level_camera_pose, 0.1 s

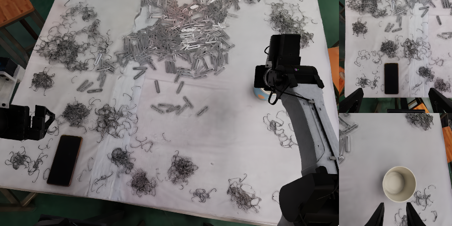R 335 608 358, 34 80 49, 94 -28 -19, 33. L -308 462 169, 5 89 45, 99 1 -13, 95. Camera 761, 1 93 35, 100 -1 0
R584652340534580549594472481033 L423615292505589545599501487095

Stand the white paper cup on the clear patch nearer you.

R584657351541576551591466477032
